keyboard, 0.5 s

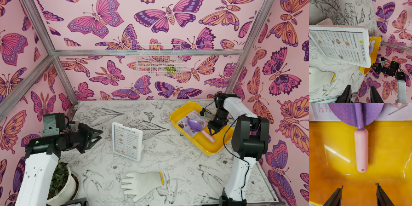R 356 755 522, 1 100 -5, 77 3 64, 44. L -223 579 379, 56 58 59, 32 -81 49, 24. Camera 852, 1 71 70, 100 -2 0

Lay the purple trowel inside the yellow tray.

-
